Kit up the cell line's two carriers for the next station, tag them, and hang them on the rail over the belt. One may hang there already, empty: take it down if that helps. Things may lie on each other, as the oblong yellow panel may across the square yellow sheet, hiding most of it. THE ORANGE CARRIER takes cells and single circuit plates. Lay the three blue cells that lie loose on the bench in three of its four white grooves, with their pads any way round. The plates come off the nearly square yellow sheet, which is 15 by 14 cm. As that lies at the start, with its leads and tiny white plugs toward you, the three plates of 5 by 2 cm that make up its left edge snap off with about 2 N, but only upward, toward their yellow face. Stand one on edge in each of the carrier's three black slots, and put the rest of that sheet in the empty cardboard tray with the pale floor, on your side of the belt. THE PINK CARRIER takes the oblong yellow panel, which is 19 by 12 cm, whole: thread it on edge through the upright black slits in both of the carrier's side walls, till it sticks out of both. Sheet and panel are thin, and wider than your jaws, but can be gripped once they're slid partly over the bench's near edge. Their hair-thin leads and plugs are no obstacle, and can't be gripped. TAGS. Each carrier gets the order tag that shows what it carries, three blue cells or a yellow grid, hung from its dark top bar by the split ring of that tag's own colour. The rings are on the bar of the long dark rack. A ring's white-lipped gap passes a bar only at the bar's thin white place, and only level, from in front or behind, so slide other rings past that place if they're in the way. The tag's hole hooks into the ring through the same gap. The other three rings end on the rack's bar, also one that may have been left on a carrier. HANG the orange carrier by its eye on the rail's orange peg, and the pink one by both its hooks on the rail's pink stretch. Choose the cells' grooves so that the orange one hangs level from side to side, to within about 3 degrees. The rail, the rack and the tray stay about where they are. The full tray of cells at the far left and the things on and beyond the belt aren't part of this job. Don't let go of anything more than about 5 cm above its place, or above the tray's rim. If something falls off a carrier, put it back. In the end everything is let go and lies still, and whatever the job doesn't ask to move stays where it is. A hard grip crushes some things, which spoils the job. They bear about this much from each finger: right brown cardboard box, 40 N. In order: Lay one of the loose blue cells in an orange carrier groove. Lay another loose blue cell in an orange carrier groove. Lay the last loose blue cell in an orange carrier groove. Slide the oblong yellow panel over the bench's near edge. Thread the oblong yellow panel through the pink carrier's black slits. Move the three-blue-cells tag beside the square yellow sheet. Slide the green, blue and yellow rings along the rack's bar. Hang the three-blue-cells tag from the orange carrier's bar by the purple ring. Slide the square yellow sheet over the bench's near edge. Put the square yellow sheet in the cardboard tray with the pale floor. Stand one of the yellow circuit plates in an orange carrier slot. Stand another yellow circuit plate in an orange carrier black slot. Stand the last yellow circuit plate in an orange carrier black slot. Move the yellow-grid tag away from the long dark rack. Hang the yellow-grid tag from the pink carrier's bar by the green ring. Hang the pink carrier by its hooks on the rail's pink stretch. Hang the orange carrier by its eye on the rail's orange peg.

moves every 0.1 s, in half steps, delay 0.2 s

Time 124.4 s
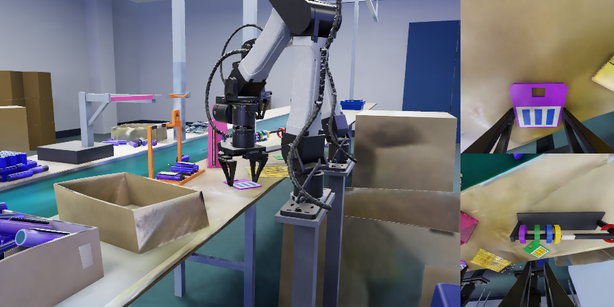C510 R528533611510599494564499577020 L510566496499600501587501550070

L503500494498500498495
L503500494498500498495
L504500496498500498495
L504500496498502498505
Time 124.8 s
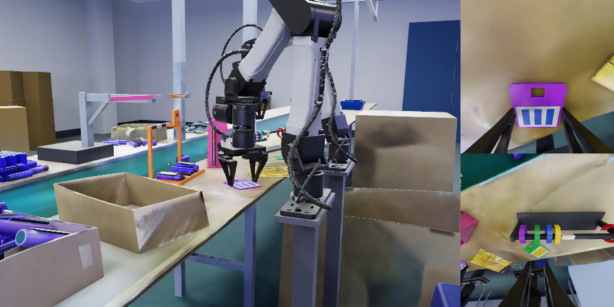C510 R528533611510599494564499577020 L510566496499600501587501550070

L504500496
L504500496
L504500496
L504500496
L504500496
L504500496
L504500496
L504500496
L504500496
L504500496
L504500496
L505472494498518498500
L509446491498536496500
L508442501500560500500
L500448526510578505500
L499466536515592507500
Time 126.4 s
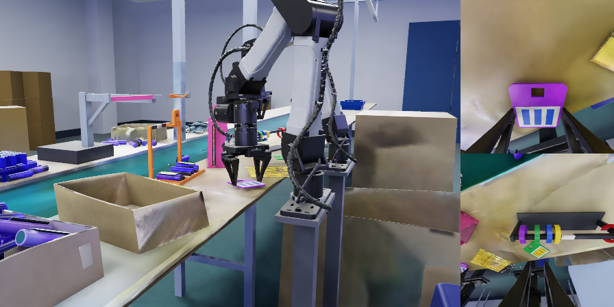C510 R528533611510599494564499577020 L514562492504600494593499538070

L501480536515600507500
L501482538517602507500
L500484540519604508500
L501484540519604506500
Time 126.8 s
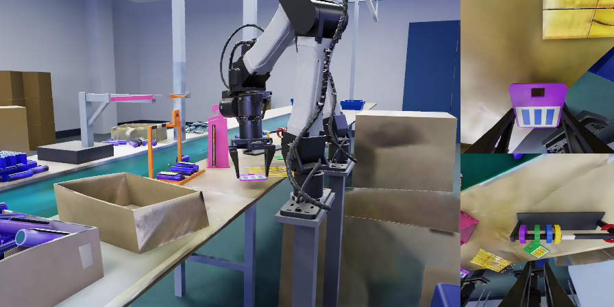C510 R528533611510599494564499577020 L517560492504600493600495492070

L503488540517604507500
L505490538517606507500
L507490536516606505500
L507490536516606505500
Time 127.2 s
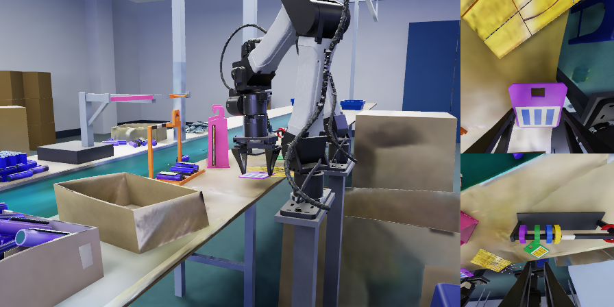C510 R528533611510599494564499577020 L520559493503600493582494443070

L507490536516604505500
L509492533516602505500
L509492533516600505500
L507492538516590505500
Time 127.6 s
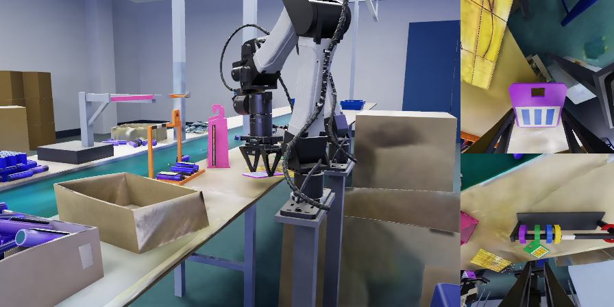C510 R528533611510599494564499577020 L524559494502600494537493407070

L506492544519582506500
L502498544521562506500
L496504547521544506500
L494514541521526506500
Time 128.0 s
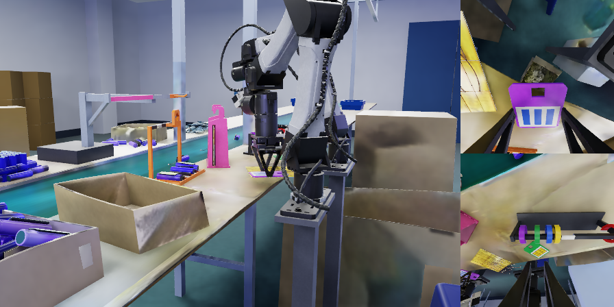C510 R528533611510599494564499577020 L526559495502600494502494400070

L491520537518514504500
L493522531514506505500
L492518529512502503500
L491510533514500503500
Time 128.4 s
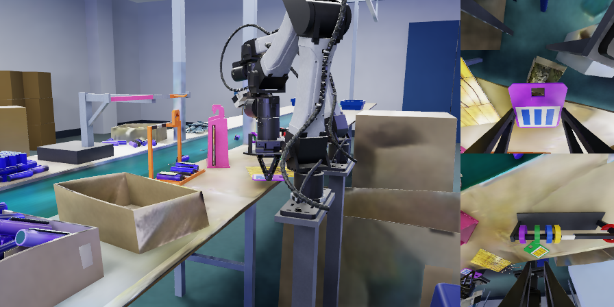C510 R528533611510599494564499577020 L526562494502600494491495401070

L491504535514500505500
L491500535514500505500
L491500535514500505500
L491500533514500505500
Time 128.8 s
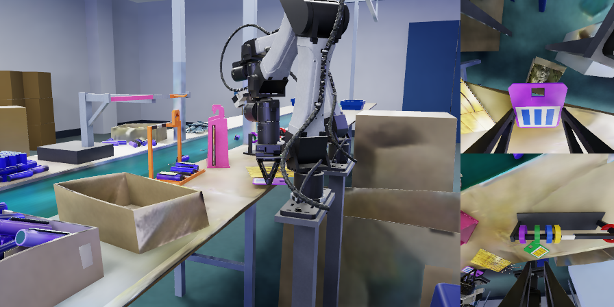C510 R528533611510599494564499577020 L527564494502600494491494401070

L491498533514500505500
L490498529512500503500
L494498523510498501500
L495498514506498501515
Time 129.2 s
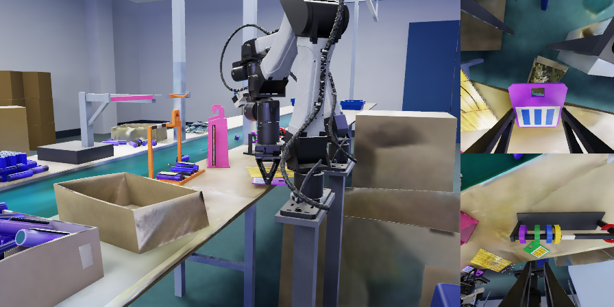C510 R528533611510599494564499577020 L526564497500600497490497400070

L499498510504498500515
L500498504502498500510
hold
hold
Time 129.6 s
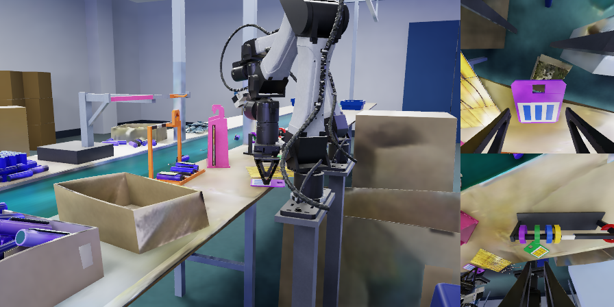C510 R528533611510599494564499577020 L525564498499600500490500400084

hold
hold
hold
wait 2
R500518500500498502500 L505486490496502496500
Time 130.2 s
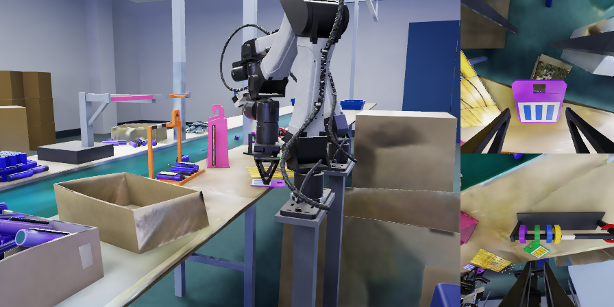C510 R528533611510599494564499577020 L525564498499600500491500400084

R500534502502498504500 L508472477490504495500
R504540498502498502500 L501454486494504497500
R502532498502498504500 L492440497
R496512504506498505500 L489442507502502500500
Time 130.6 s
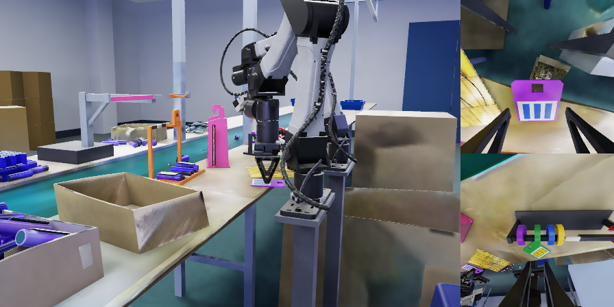C510 R530539609513599491564499577020 L526561498500600498491498400084

R493498507507498507500 L485452507504502500500
R491488509509498507500 L492472497
R493486509507498507500 L497486490
R495486506507498507500 L501492490
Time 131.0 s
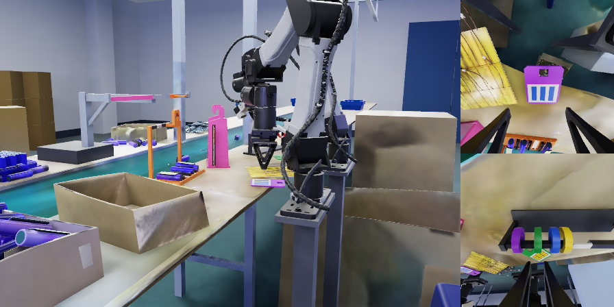C510 R530542609513599490564499577020 L523554501500600501491501400084

R495486506507498507500 L501494494
R494486505506498505500 L499494494
R496490504 L500494496
R498496502 L500494496
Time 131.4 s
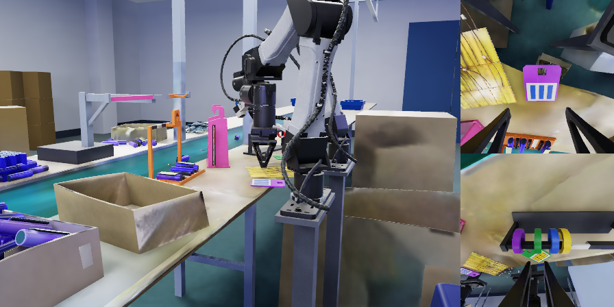C510 R530541609511599493563499578020 L524553500500600500490500400084

L498496498
hold
hold
hold
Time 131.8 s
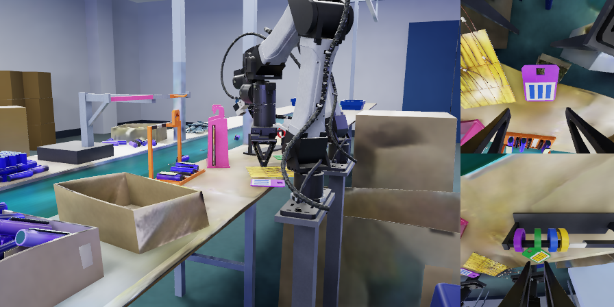C510 R530541610510599493563499578020 L523553499500600501490501401084

hold
R498506504502500502500
R497514506506500505500
R496522504504500504500
R498526502
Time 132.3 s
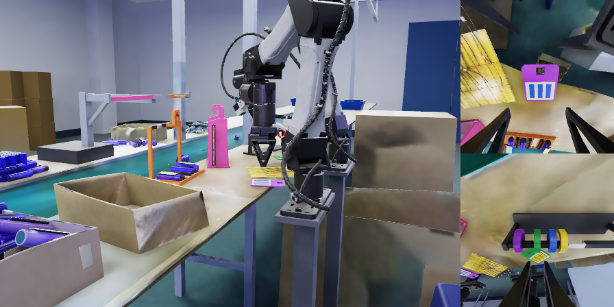C510 R530542610510599494563498578020 L523553499500600501489501401084

R498526504
R500530500
R504528498
R506526495500500500500
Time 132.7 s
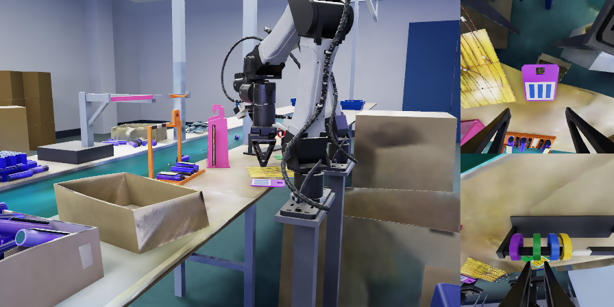C510 R530545609509599495563498578020 L523553499500600501489501401084

R504516498
R500506500
hold
hold
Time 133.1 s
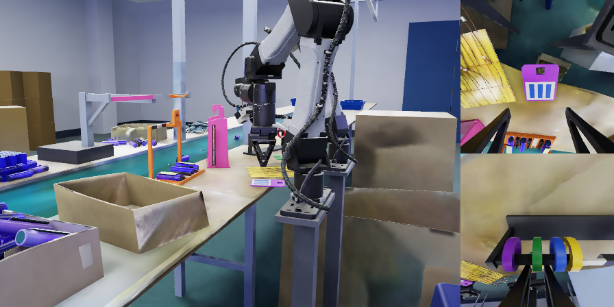C510 R531549609510599495563498578020 L523553499500600501489501401084

hold
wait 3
R500502498498500498492
R500502498498500498492
R500502500498500498489
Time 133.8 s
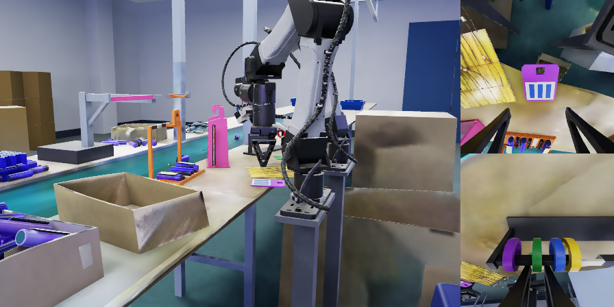C510 R531548609509599495563498578017 L523553499500600501489501401084

R500500500498500500491
R500500500498500500492
R500500498498500500495
R500500498498500500495
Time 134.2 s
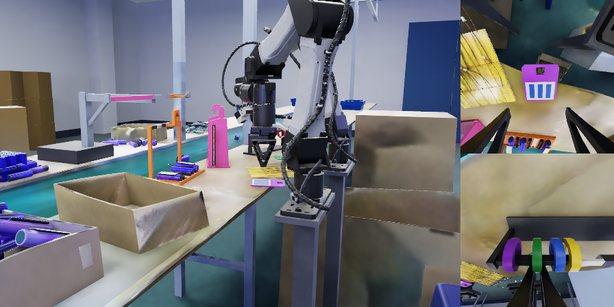C510 R531548609509599495563498578010 L523553499500600501489501401084

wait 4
R502490500
R502482500500496500491
R507482509
R512484519
R518488526
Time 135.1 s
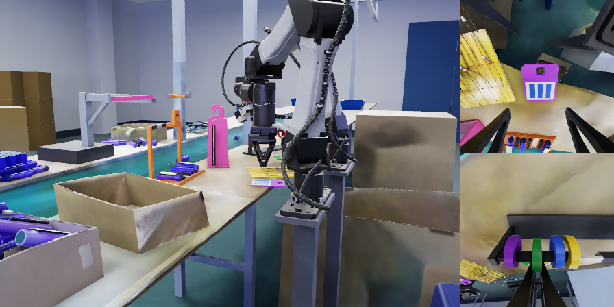C510 R531547609510599494561498579010 L523553499500600501489501401084

R521492530
R521496530
R519498530
R519500532
